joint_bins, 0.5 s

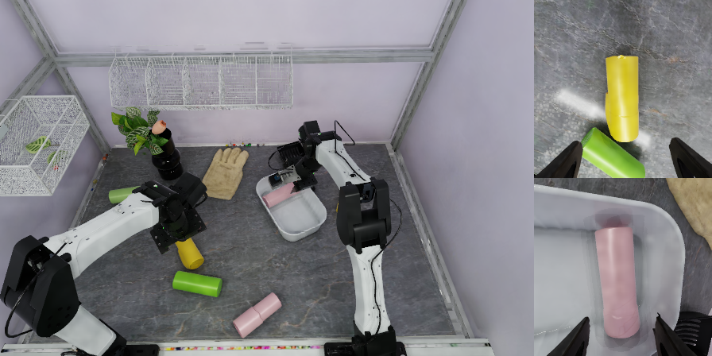R joints 12 133 118 -62 -21 -104, 482 -141 94, 15 40 -90, 85 42 32, 51. L joints -32 93 72 -63 -10 -65, 281 168 117, 19 10 -98, 55 -83 2, 80. Camera -126 -67 871, 63 0 -77, -1 -100 -1

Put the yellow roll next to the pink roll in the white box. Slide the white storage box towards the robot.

118 121 148 99 127 153 143 128 128 128 129 128 129 221
